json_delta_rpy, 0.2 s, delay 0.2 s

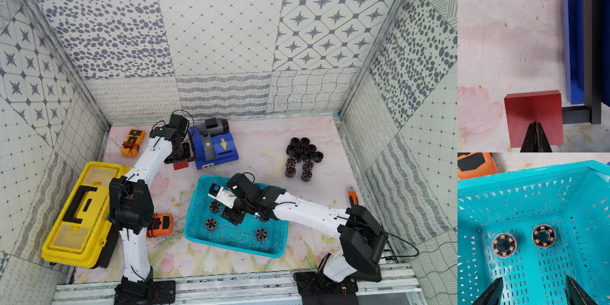R 242 19 121, 26 50 -83, 89 -45 1, 63. L 466 199 114, 29 6 -95, 14 -99 -2, 2. Camera -108 22 995, 56 -2 -83, -6 -100 -1

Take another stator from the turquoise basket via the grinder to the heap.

{"right": {"position": {"x": -6.4, "y": 14.1, "z": -7.3}, "rotation": {"roll": -0.2, "pitch": -0.2, "yaw": 2.2}}}
